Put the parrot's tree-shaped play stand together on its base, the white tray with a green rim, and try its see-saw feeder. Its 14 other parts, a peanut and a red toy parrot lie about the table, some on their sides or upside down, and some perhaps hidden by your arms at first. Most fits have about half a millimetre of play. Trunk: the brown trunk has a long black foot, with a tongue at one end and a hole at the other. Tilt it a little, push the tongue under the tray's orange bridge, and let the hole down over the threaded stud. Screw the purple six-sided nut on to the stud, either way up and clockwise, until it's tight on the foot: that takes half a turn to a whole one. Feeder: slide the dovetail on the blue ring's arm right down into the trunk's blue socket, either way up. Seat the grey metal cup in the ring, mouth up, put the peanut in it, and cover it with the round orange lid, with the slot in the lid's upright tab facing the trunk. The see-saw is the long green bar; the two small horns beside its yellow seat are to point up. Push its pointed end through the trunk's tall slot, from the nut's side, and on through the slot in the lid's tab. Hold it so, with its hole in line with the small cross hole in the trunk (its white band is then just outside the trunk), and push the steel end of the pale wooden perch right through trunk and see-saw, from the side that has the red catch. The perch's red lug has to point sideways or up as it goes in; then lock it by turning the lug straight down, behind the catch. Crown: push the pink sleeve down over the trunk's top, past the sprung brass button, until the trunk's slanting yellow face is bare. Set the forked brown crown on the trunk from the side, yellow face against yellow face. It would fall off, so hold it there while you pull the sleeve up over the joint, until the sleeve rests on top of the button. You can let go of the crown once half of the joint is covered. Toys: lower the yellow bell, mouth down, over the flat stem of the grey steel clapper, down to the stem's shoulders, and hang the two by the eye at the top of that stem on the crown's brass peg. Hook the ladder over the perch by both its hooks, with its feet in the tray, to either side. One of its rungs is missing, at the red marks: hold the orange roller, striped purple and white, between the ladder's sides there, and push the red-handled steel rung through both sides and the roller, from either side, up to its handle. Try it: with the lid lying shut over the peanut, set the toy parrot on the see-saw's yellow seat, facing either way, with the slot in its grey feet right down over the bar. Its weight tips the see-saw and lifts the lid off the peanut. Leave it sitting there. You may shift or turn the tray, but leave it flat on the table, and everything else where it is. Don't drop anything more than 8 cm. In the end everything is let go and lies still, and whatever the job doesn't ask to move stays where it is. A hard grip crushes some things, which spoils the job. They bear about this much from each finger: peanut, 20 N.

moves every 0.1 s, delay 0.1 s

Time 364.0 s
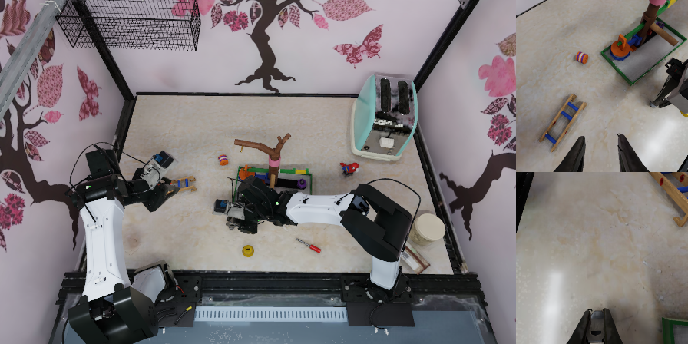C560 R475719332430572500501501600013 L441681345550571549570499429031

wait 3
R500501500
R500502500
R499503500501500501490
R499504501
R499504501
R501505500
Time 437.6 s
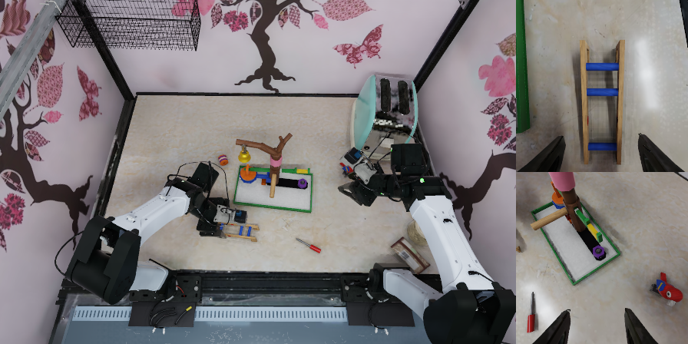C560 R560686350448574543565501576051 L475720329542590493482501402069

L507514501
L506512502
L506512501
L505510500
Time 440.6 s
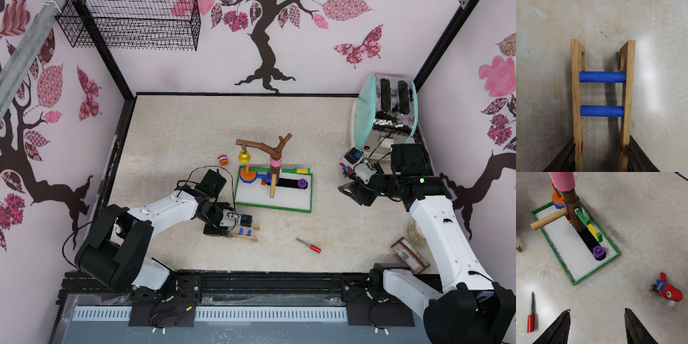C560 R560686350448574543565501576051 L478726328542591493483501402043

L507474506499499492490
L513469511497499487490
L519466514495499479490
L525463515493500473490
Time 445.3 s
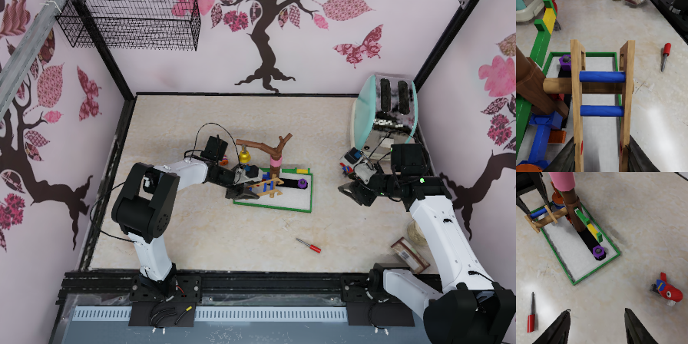C560 R560686350448574543565501576051 L500713356584554490488500401043

L497507499
L496507498
L496507498
L496507498
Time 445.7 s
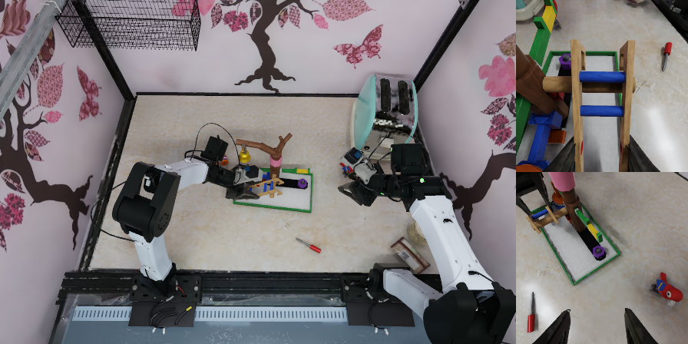C560 R560686350448574543565501576051 L500714356584554490488500401043

L495508498
L494509498
L493510498
L491510498
L490511498500500499490
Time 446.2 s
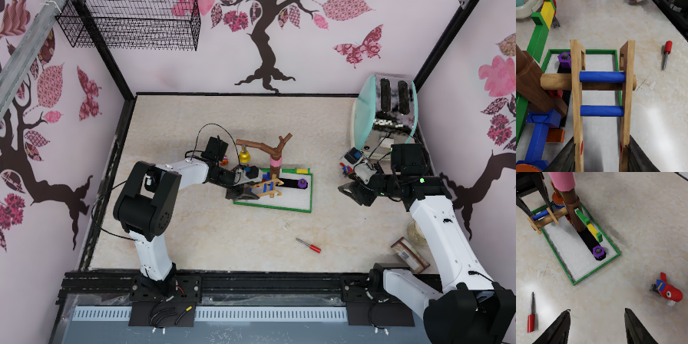C560 R560686350448574543565501576051 L499715356584554490488499401043

L489511497
L491510496
L493509495
L495507495
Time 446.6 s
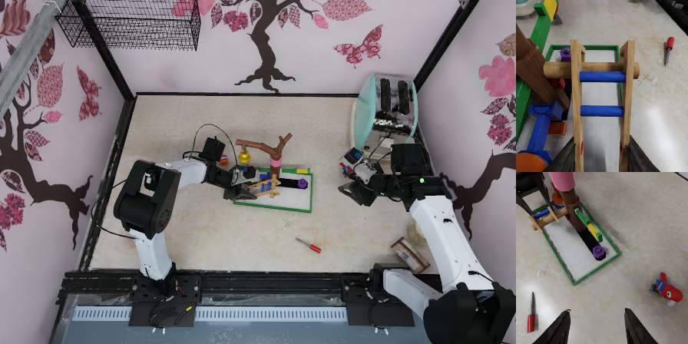C560 R560686350448574543565501576051 L498716357584553490489500401043

L495507495
L495507495
L495507495
L496506496
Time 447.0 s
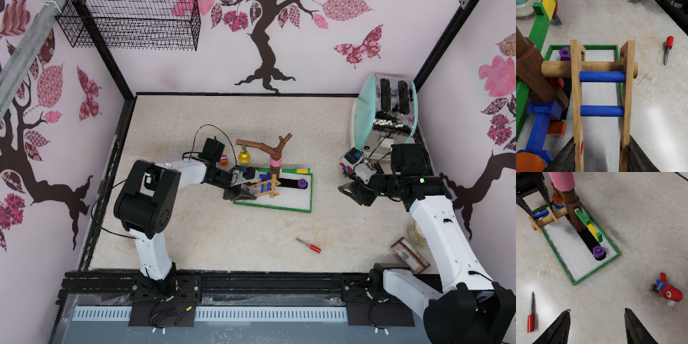C560 R560686350448574543565501576051 L497717357584553490488500401043

L498503498
hold
hold
hold
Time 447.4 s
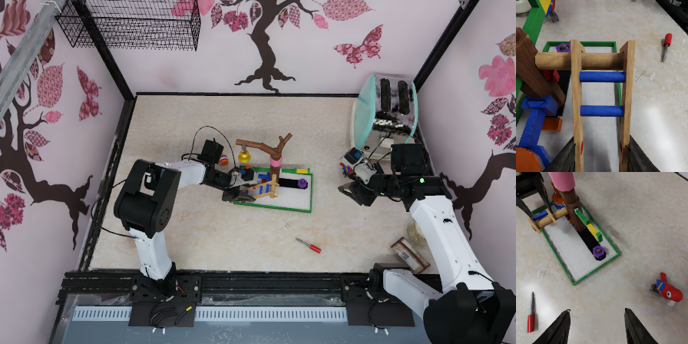C560 R560686350448574543565501576051 L497718356584553490488499401043

L500500500500500500515
L500500500500500500515
L500500500500500500514
hold
hold
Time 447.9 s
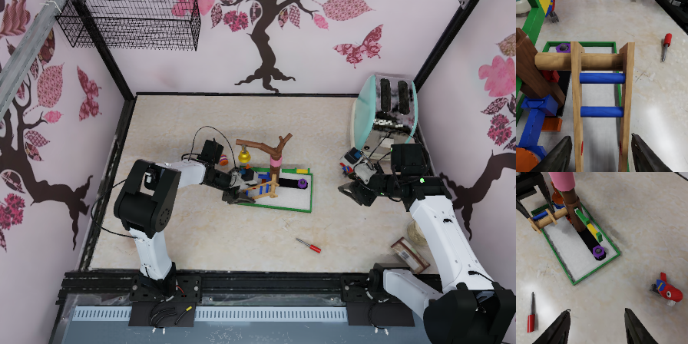C560 R560686350448574543565501576051 L497718356584553490488499401057

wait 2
L495497500
L490493501
L483490500
L480486498
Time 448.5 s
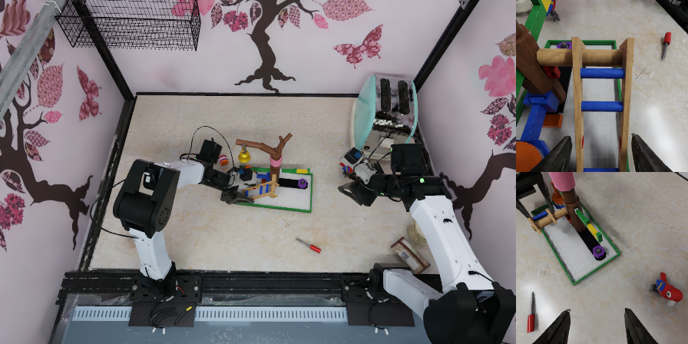C560 R560686350448574543565501576051 L495718356584553490489499401057

L477483492499500501500
L476480487498500502500
L474479480496498503500
L472482474492497505500
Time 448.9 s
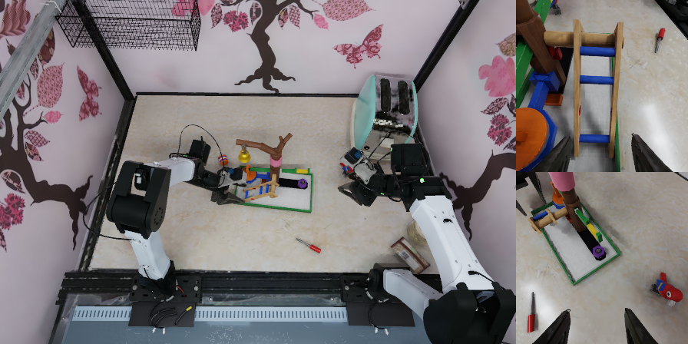C560 R560686350448574543565501576051 L487716355584554490491497400057

L470488473489495508500
L469494475487493511500
L471498482486491514500
L473499486485489516500
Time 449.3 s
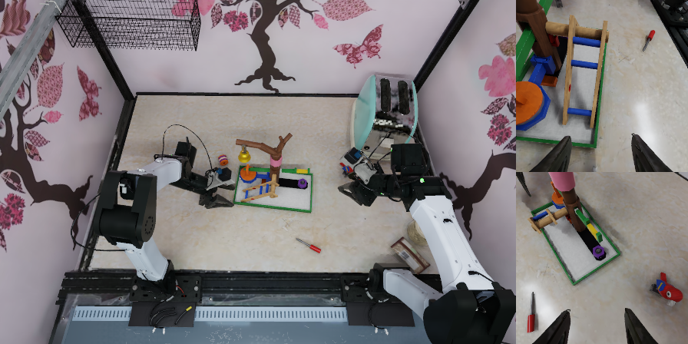C560 R560686350448574543565501576051 L478713350582557491498488401057

L478500493483487516500
L480499498481485517500
L483498504481484517500
L485496510482482517500
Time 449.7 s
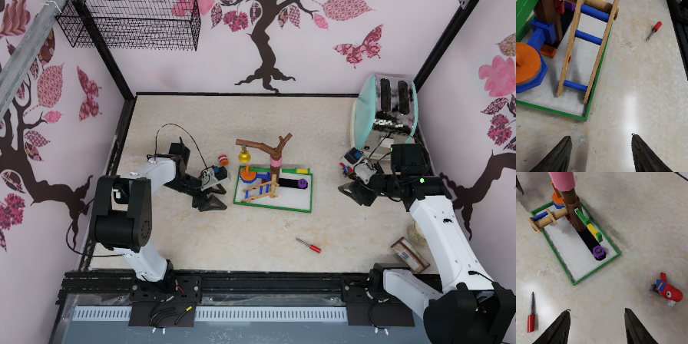C560 R560686350448574543565501576051 L473713349575565491511475404057

L487497513482481517500
L488499514481480517500
L490500516481480518500
L491502516481479518500
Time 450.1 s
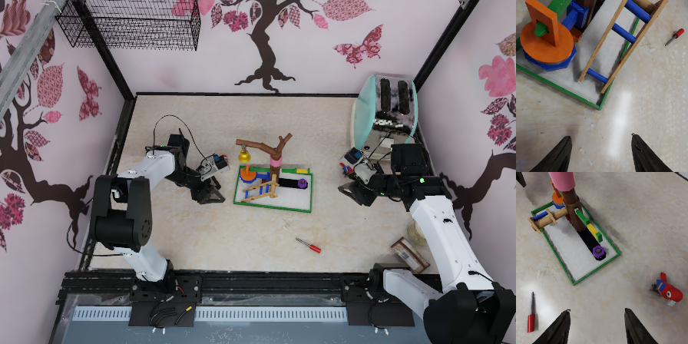C560 R560686350448574543565501576051 L470712354567574494531464412057

L493502516482479518500
L493501517483478518500
L493500519484477518500
L493500520485476518500
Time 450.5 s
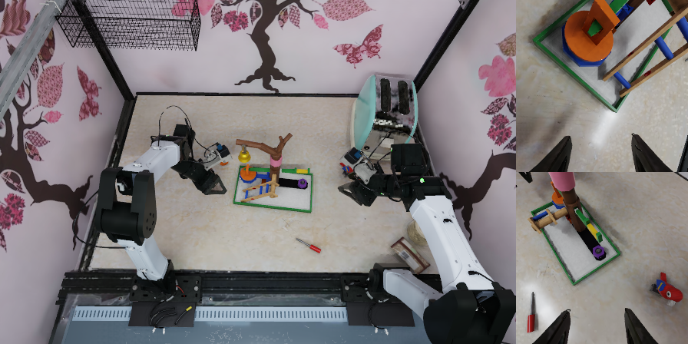C560 R560686350448574543565501576051 L469713360558581494551458425057

L493500520485476518500
L492500520486475518500
L492499519487475518500
L492498518487475518500
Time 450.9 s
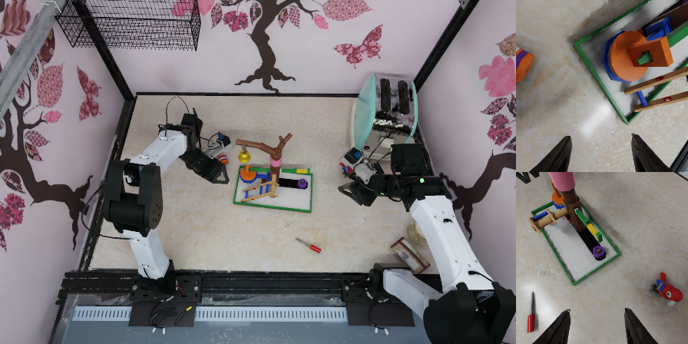C560 R560686350448574543565501576051 L469713367549587495568458440057

L492497518488475518500
L492497518489474518500
L491497516489474518500
L491496515490473519500
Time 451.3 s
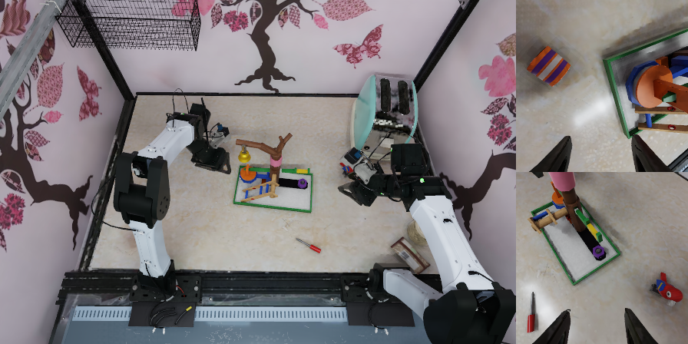C560 R560686350448574543565501576051 L469712375537593496586464464057

L491496515491473519500
L490495514491473519500
L490494515492473519500
L489494515493473519500
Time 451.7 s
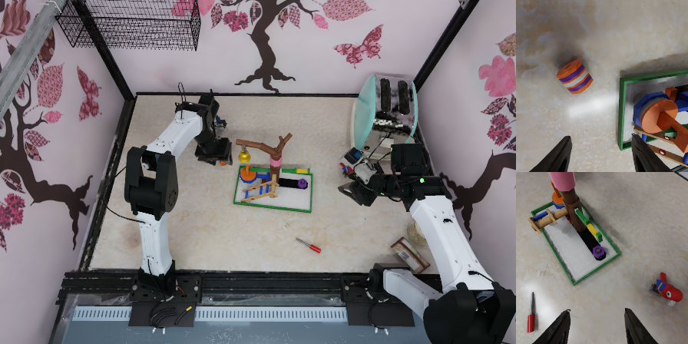C560 R560686350448574543565501576051 L470711382526596497596474488057

L491495516495473518500
L492495515497474517500
L492496510498480514500
L491499507498481513500
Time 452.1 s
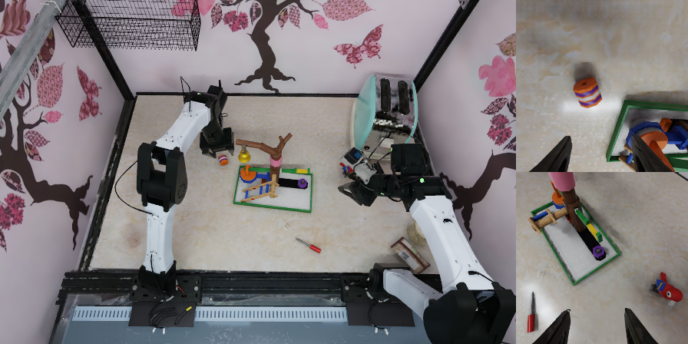C560 R560686350448574543565501576051 L470710389516599498598485511057

L490502506498482514500
L490502506499485512500
L491505503499488511500
L491504501499491510500
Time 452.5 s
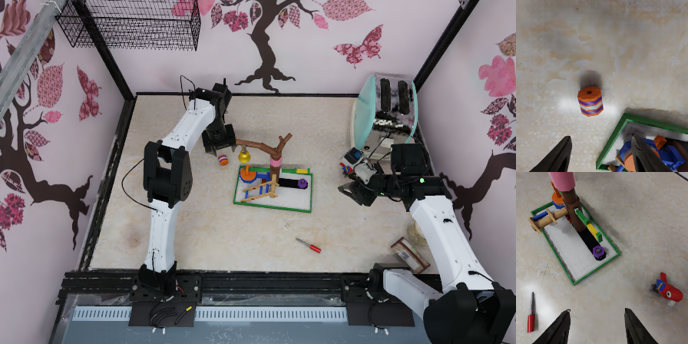C560 R560686350448574543565501576051 L470711391510599499596491525057

L492505502500492509500
L493506503500493509500
L493506503501493509500
L494506504501494509500
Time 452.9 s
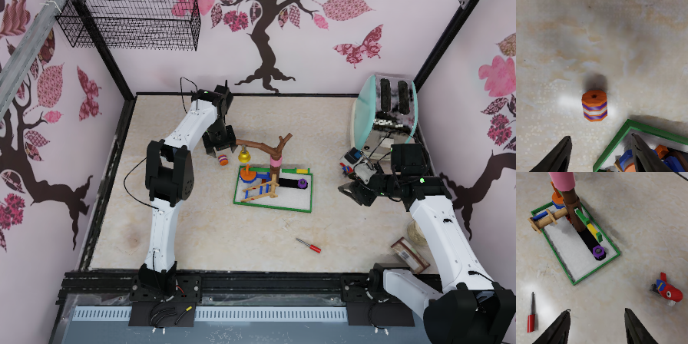C560 R560686350448574543565501576051 L469714391507600497595494531057

L494503505502495508500
L494501504502496507500
L494498504502497506500
L494497504503498506500
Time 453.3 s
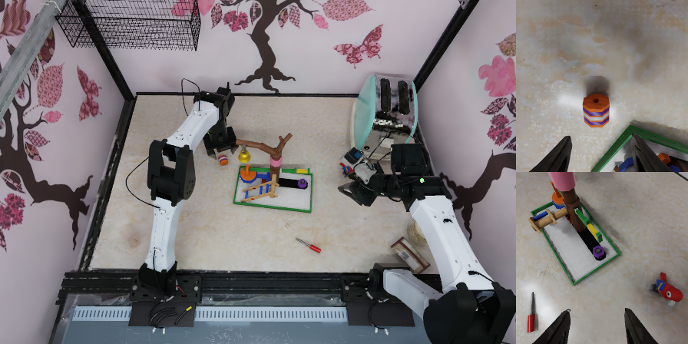C560 R560686350448574543565501576051 L469716392505600497594497534057

L494497504502498506500
L494497503502498506500
L495497502502499505500
L497498500501499504500
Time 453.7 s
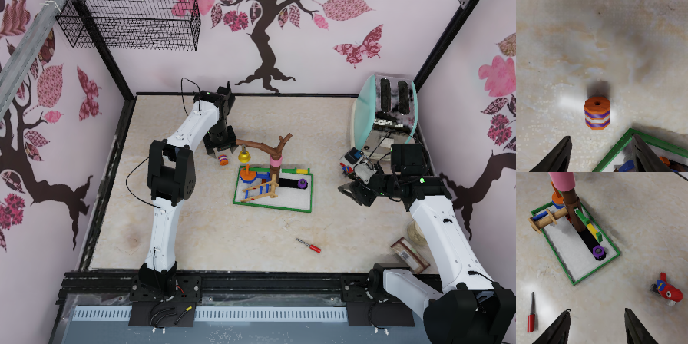C560 R560686350448574543565501576051 L468715392502600499593498536057

L498498499
L499498499
L499498499
hold
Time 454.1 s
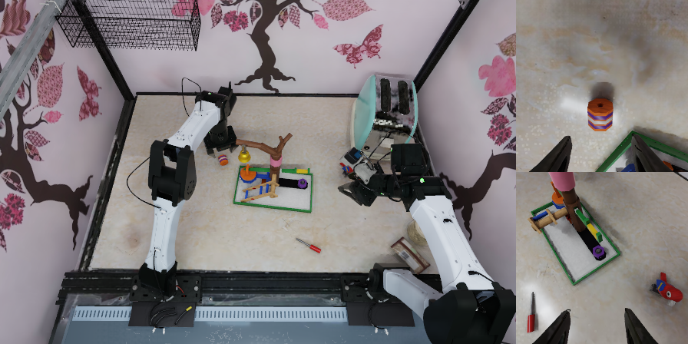C560 R560686350448574543565501576051 L468715393499600500593501536057

hold
hold
hold
hold
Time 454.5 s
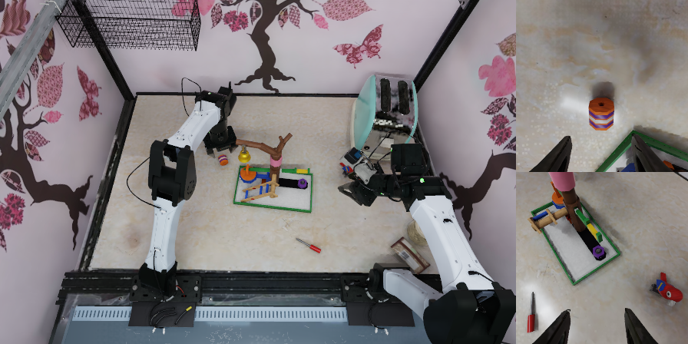C560 R560686350448574543565501576051 L468715392499600499593501536057

L501504500
L501508500
L501514499
L500519499500501499500
L500519499
L501515502
L502513503
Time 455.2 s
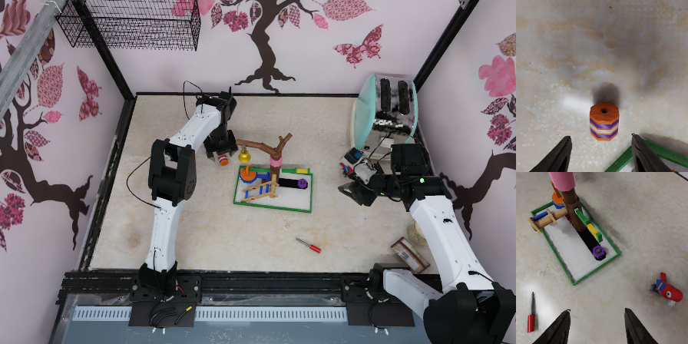C560 R560686350448574543565501576051 L467720391498600498593502536057

L502512503
L502510502
L502511501
L501512501
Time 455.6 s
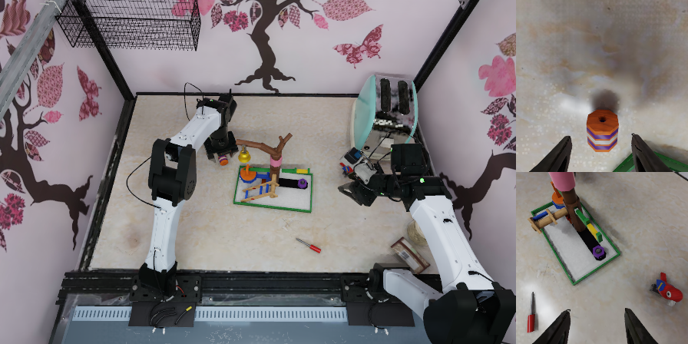C560 R560686350448574543565501576051 L467722392499600499593501536057

L501512499
L501510499
L501508499
L501507499
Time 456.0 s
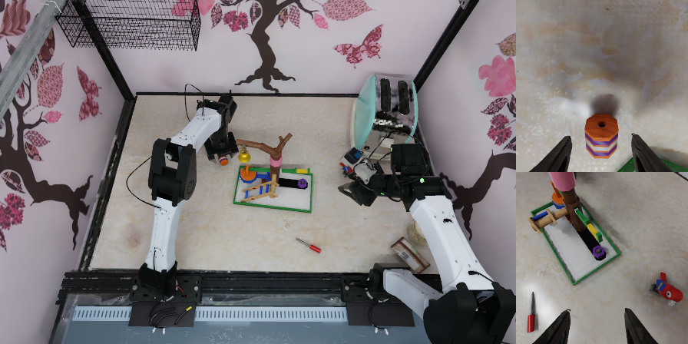C560 R560686350448574543565501576051 L467723392499600500593501536057

L501507499
L500507498
L500506498
L501504499
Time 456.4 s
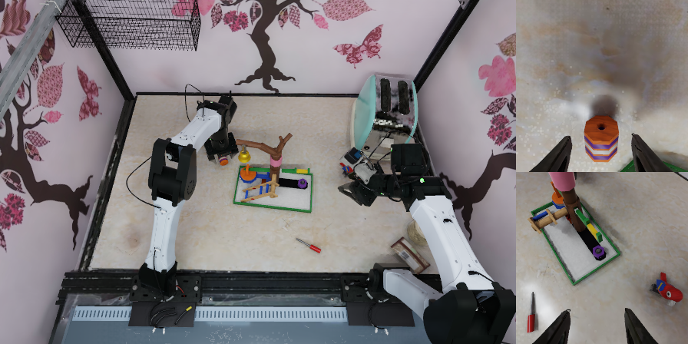C560 R560686350448574543565501576051 L467724392499600500593501536057

hold
hold
hold
hold
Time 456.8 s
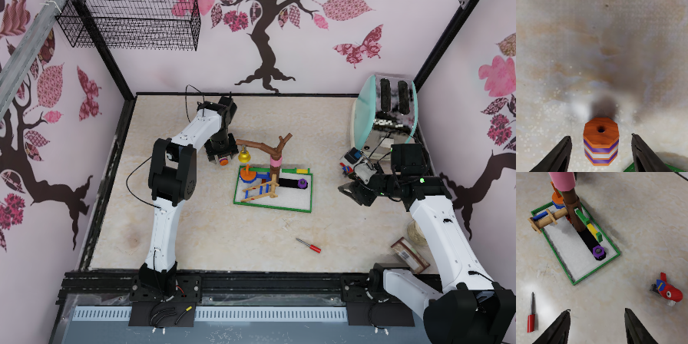C560 R560686350448574543565501576051 L468725392499600500593501536057

hold
L500500500499500500460
L500500500499500500460
L500500500499500500460
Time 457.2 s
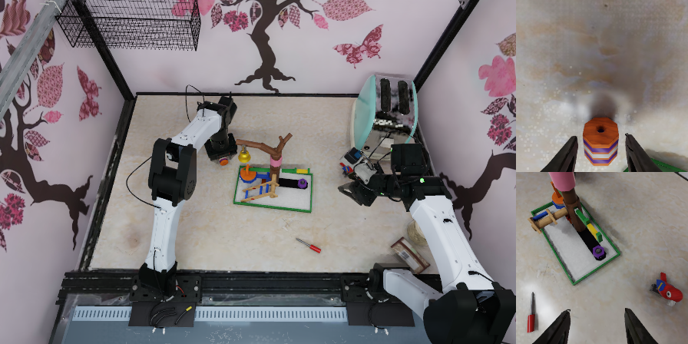C560 R560686350448574543565501576051 L468725392500600500593500535038

L500499500500500500472
L500500500500500500472
L500499500500500500472
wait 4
R496508488497499498488 L500495500
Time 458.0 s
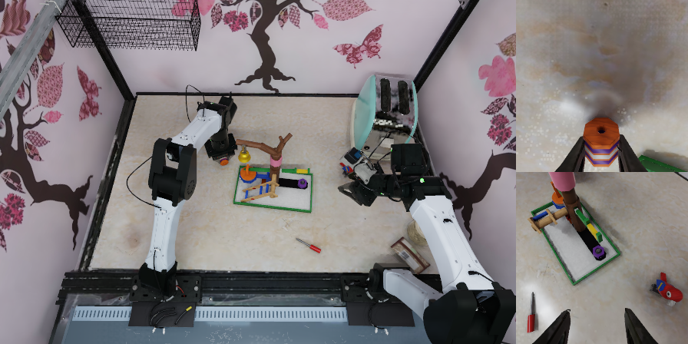C560 R560686350448574543565501576051 L468725392500600499594501535030

R492515476495497495488 L500490500
R492524465493497491492 L499483500502501499490
R495529459491498488500 L497479499503501499490
R500526467492500489500 L497480498503501499490
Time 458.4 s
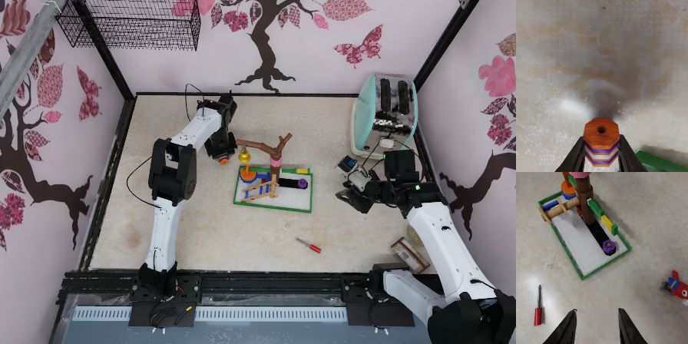C560 R557690344450577539561500579039 L468723392500600499594501535030

R503527468493502488500 L494470497506502499490
R503529467494502486500 L491459496510503498490
R503527468495502486500 L490456496511503498490
R500525468496502489500 L487452499514503497490
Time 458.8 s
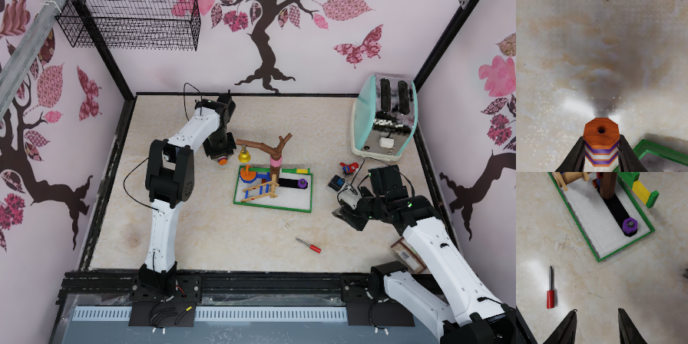C560 R555697333457584533557498582039 L467719390500600500595500532030

R498525469497502492500 L486453500516504497490
R495525467496501493500 L484456497516504497490
R494526469497501495500 L482453495518505498490
R493526471497501496500 L482451495520506498490
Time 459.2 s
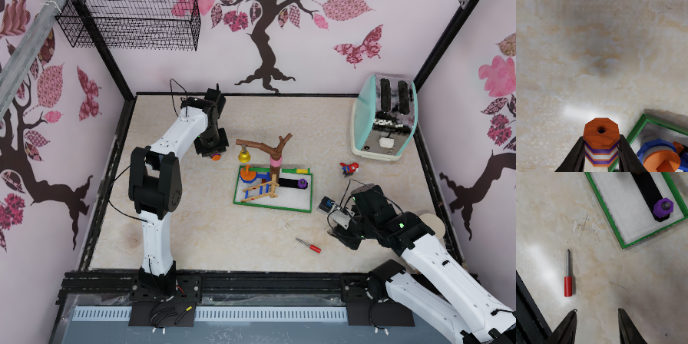C560 R552704322461588528552496585039 L462708387503599510596494529030

R494527474497502497500 L482452495520506499490
R495526482499503498500 L481451496520506500490
R495525490502505499500 L481452496520506501490
R495525494504505499500 L480454495520506501490
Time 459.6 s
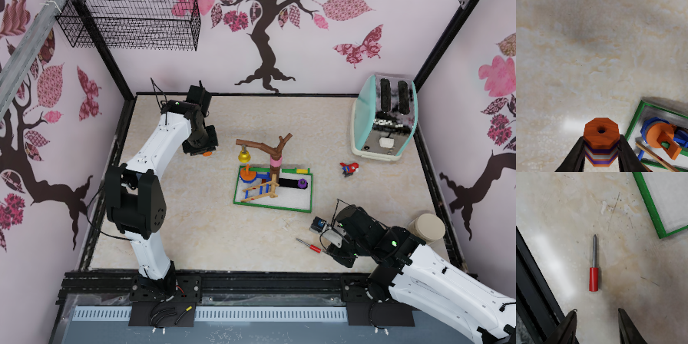C560 R549713312463590522548498588039 L457695383506597524597489522030

R496516499504505500500 L479453494521506502490
R497506505504506501500 L479451495522506503490
R498499509504506502500 L480452496521506504490
R499498507503504502500 L480452496522505505490
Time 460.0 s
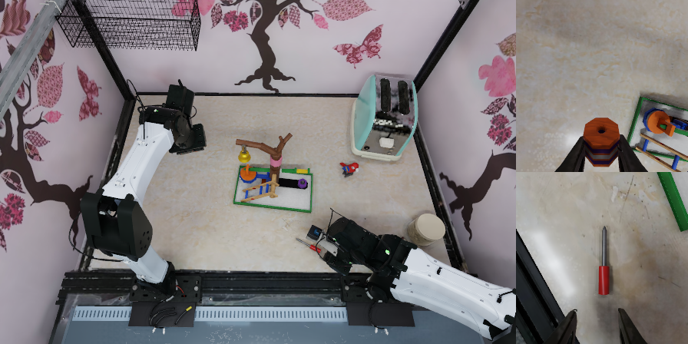C560 R548718309465591523549497587039 L451683379507592538598486515030

R500499505503502501500 L479452495521505505490
R500500504502502501500 L479454494521504506490
R500501503 L478452494522504506490
R501501502 L479452493521504507490
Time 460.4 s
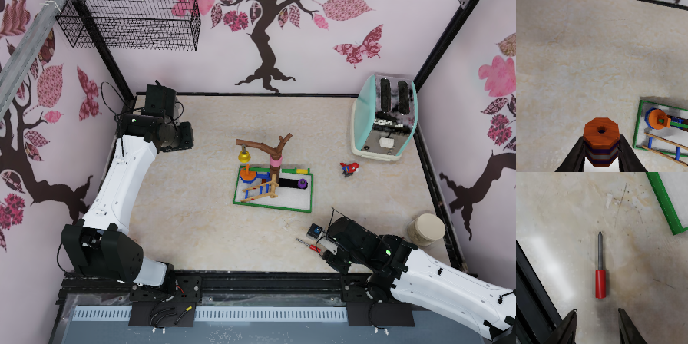C560 R547717310464590525550496586039 L446672377507586551599488509030

L480454494520504507490
L486464498517503506490
L488468500516502505490
L490470500515502505490
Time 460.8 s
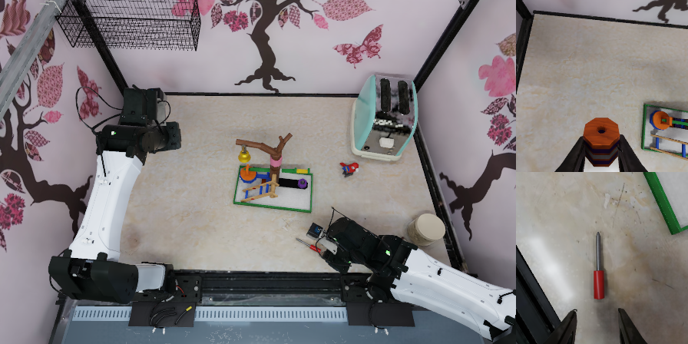C560 R547718311464589526551495586039 L440660373504578562600492503030

L489471500514501505490
L490471499514501504490
L491473500513500504490
L492475501513500503490
